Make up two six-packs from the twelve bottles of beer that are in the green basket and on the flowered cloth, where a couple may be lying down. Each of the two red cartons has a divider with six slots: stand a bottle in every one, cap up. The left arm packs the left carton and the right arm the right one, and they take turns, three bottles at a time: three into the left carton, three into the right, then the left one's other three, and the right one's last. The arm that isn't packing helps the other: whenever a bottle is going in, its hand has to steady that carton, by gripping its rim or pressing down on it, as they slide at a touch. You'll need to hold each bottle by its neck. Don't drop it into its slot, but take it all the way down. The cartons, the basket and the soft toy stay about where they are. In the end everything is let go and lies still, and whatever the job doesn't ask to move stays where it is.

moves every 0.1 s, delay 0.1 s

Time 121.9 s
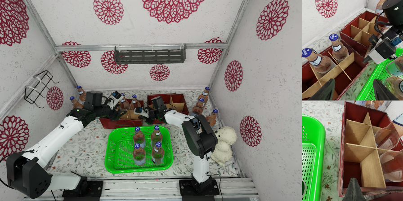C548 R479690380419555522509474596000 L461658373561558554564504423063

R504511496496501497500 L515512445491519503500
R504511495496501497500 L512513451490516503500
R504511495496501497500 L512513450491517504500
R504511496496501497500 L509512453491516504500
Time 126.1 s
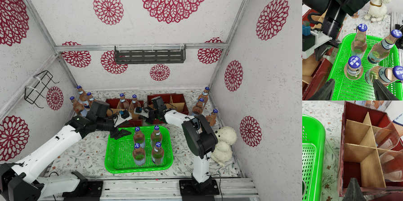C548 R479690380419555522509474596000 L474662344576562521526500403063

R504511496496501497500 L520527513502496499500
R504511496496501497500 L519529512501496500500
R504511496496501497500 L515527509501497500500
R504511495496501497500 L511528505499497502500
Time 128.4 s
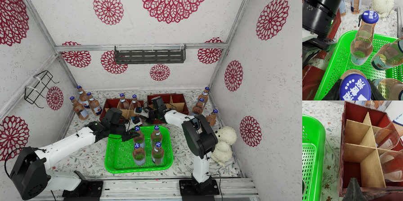C548 R479690380419555522509474596000 L483678346574564520527498404038

R504511495496501497500 L508424504512503488490
R504511495496501497500 L505415503511503487490
R504511496496501497500 L506418505512503486490
R504511496496501497500 L509418506514504484490
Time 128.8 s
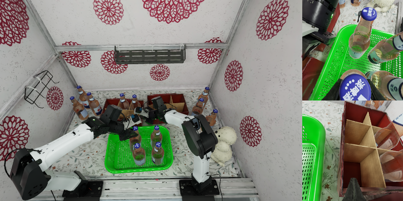C548 R479690380419555522509474596000 L480674344568572516529493405038

R504511495496501497500 L514427508517505482490
R504511495496501497500 L504416513516502483490
R504511496496501497500 L504416513516502483490
R504511496496501497500 L507417513517502482490
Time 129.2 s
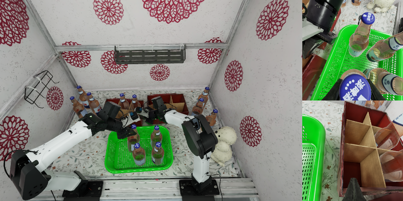C548 R479690380419555522509474596000 L478669345566573516532492406038

R504511495496500497500 L513426510519504482490
R504511496496501497500 L505417512517502484490
R504511495496501497500 L505418511517502484490
R504511496496501497500 L507419511518503483490
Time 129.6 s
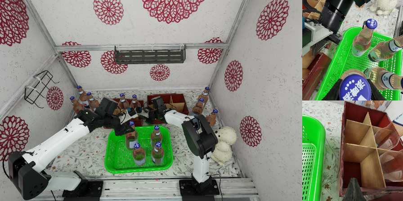C548 R479690380419555522509474596000 L476664347566573518535492407038

R504511495496501497500 L497413521519499483490
R504511495496501497500 L497422517517500484490
R504511495496501497500 L501425514517501485490
R504511495496500497500 L495417519519499485490
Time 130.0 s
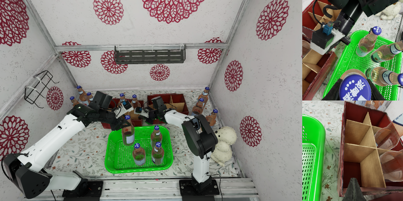C548 R479690380419555522509474596000 L471656351565573524541493409038

R504511495496501497500 L498425514517500486490
R504511496496501497500 L502429511517502486490
R504511495496501497500 L508437507518504485490
R504511495496501497500 L512443504517506486490
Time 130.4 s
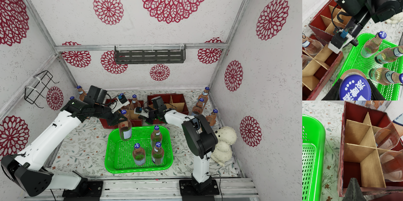C548 R479690380419555522509474596000 L468651354563572528546495411038

R504511496496501497500 L512443503517506486490
R504511495496501497500 L513442504518506485490
R504511495496501497500 L514443505518506485490
R504511495496501497500 L513449504516506486490
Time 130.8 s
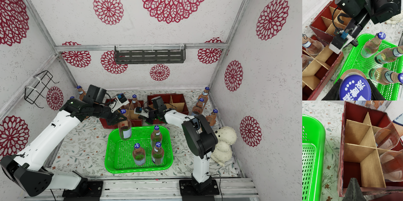C548 R479690380419555522509474596000 L468648354564571529545495411038

R504511495496501497500 L511458503514505488490
R504511496496501497500 L508468502511504491490
R504511495496501497500 L505480503508502494490
R504511496496501497500 L503490505505501497490
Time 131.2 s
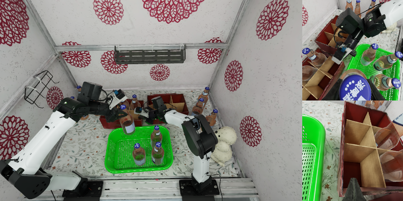C548 R479690380419555522509474596000 L470639354571562532541500409038

R504511496496501497500 L502497506503500499490
R504511496496501497500 L501499505
R504511496496501497500 L501501504
R504511495496501497500 L500501503
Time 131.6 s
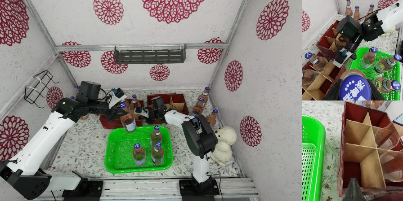C548 R479690380419555522509474596000 L471636354573559533540502408038

R504511496496501497500 L500502503
R504511496496501497500 L500502503
R504511495496501497500 L500502502
R504511495496501497500 L487500509499492501490
R504511495496500497500 L474498516498486501490
R504511496496501497500 L466495527498480502490
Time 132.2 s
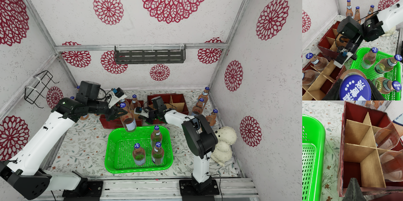C548 R479690380419555522509474596000 L470636355573559535542502409038

R504511495496501497500 L463492533499477502490
R504511495496501497500 L469491530499479502490
R504511496496501497500 L473496533497480502490
R504511496496501497500 L474502537495479502490
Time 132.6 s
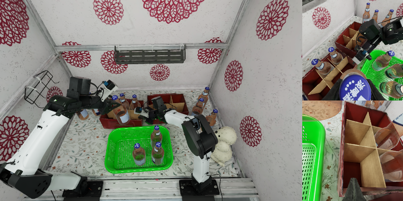C548 R479690380419555522509474596000 L460631365565557550558505419038

R504511496496501497500 L475505539494479502490
R504511495496501497500 L471506540495477502490
R504511495496500497500 L469504540496476502490
R504511496496501497500 L470501537497477502490
